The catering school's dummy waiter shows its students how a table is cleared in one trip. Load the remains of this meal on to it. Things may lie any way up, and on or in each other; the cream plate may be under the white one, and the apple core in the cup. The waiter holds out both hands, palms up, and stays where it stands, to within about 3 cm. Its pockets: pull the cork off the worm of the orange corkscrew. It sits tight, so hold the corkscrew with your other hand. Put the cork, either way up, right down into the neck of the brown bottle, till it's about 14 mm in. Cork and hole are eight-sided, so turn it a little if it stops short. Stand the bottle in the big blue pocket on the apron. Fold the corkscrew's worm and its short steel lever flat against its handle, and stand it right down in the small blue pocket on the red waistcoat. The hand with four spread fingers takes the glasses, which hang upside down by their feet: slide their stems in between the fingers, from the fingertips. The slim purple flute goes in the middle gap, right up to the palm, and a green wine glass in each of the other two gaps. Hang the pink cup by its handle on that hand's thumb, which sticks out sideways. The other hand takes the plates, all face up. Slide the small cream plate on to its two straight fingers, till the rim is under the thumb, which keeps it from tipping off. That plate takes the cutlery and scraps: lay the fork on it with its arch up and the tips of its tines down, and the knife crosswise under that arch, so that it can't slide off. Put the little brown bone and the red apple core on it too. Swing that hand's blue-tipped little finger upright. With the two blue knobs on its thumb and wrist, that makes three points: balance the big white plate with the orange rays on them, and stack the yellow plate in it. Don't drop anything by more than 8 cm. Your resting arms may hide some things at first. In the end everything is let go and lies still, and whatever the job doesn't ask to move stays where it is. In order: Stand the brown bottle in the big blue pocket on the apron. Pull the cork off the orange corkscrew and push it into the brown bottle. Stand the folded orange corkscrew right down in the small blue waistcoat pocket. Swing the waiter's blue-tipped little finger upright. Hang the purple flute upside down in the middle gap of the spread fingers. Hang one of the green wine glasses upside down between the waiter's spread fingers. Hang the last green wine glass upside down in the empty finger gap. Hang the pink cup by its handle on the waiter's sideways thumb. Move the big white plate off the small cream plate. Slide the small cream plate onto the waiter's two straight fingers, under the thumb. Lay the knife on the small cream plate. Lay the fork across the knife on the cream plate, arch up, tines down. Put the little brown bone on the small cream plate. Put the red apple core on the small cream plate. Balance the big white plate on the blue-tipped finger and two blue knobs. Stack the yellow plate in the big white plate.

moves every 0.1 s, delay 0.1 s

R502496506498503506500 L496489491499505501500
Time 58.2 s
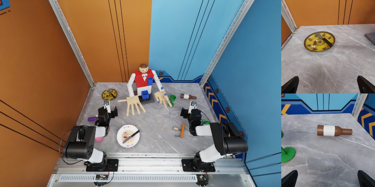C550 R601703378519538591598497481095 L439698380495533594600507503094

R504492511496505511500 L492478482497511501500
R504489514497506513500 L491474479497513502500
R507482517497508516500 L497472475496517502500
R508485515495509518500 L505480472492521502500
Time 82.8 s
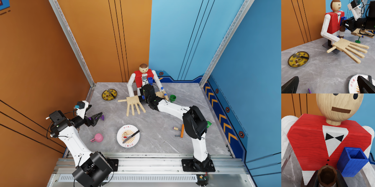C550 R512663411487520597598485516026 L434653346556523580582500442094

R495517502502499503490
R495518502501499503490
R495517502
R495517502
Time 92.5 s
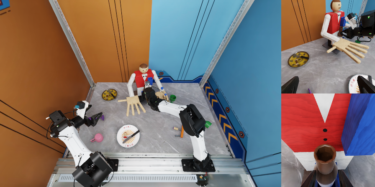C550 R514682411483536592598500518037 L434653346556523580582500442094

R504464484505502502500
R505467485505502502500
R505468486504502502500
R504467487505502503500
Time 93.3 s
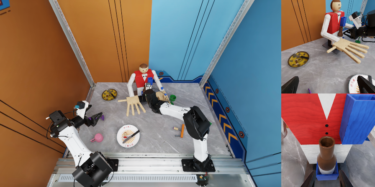C550 R515680405483536592598500518037 L434653346556523580582500442094

R502470495505502503500
R502470495505501503500
R502469495505501502500
R502470495505501502500
R502469495505501503500
R502469495505501503500
R502469495505501502500
R502469495505501502500
R502469495505501502500
R502469495505501503500
R502469495505501502500
R502472496504501502500
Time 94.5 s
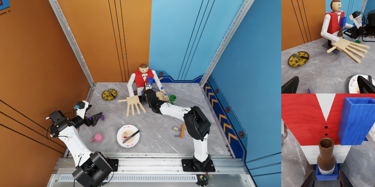C550 R515678405483535592598501518037 L434653346556523580582500442094

R501479496503501501500
R501482496503501501500
R501482497503501501500
R501482497503501501500
R501482497503501501500
R501482497503501501500
R501483497503501501500
R501482497503501501500
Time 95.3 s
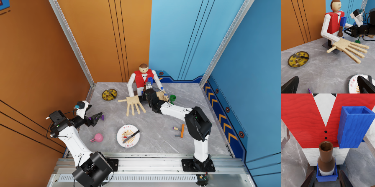C550 R515676405483534592598501518037 L434653346556523580582500442094

R501484497
R501485497
R501486498
R501486498
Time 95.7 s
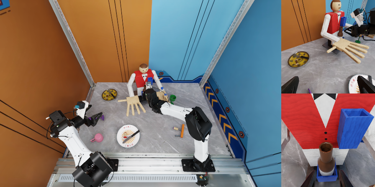C550 R515676405483534593599501517037 L434653346556523580582500442094

R508484485499497498500
R515482472496494495500
R519481464494492493500
R521480462493490492500
R522487461491488490500
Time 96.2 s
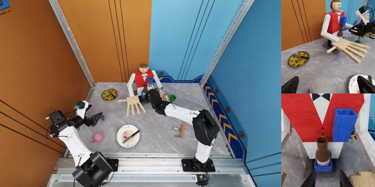C550 R520671397481537591598498521037 L434653346556523580582500442094

R521498463489488488500
R522505462488487487509
R526507462487487486509
R527508465488488487505
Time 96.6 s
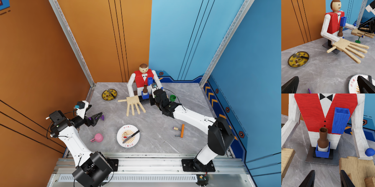C550 R526667386475546585595493532043 L434653346556523580582500442094

R528507464488488487500
R528509462488487487500
R525511466488487488500
R526513465488486487500
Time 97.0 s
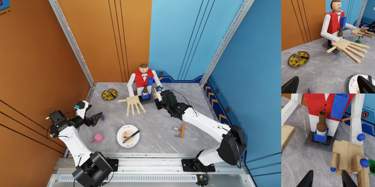C550 R534667376472557578590487542045 L434653346556523580582500442094

R528515464487485486500
R524515467488487488500
R525517466488486487500
R526519464487485487500
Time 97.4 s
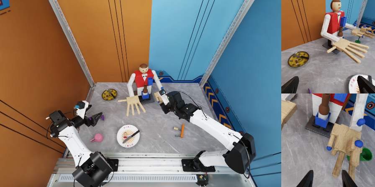C550 R542669368471567569583482552045 L434653346556523580582500442094

R522518470488487489500
R523520469487485488500
R524523467486483488500
R518520473488486490500
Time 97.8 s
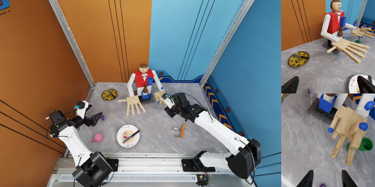C550 R550673361472576559575479563045 L434653346556523580582500442094

R519523472487485490500
R519526472486484490500
R524533472484483488500
R524538471482482487500
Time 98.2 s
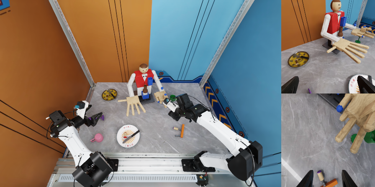C550 R556680355475585547565479573045 L434653346556523580582500442094

R521541474480481487500
R519546476479481487500
R513536480483486491500
R511532481484488492500
